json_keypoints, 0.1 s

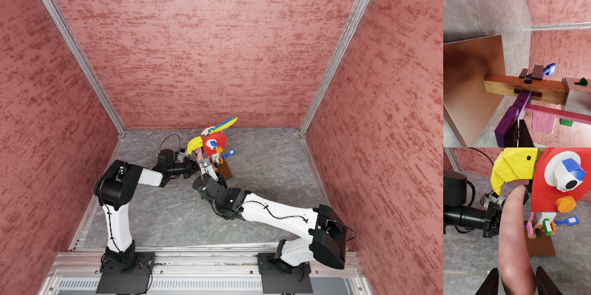R 269 -4 231, 83 27 -49, 36 -93 9, 34. L 413 44 90, 34 -90 -28, 6 -28 96, 0. Camera -124 -60 889, 64 0 -77, 0 -100 0
{"right": {"points": [170.0, -37.2, 289.9, 259.2, 20.8, 228.2, 278.9, -29.7, 233.1]}, "left": {"points": [372.1, 151.5, 124.0, 413.5, 40.9, 100.1, 412.2, 46.4, 80.9]}}

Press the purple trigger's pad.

{"right": {"points": [169.8, -36.9, 290.0, 265.3, 5.1, 229.9, 272.5, -13.5, 231.7]}, "left": {"points": [370.4, 153.4, 111.2, 413.0, 44.4, 82.9, 410.5, 50.2, 63.9]}}
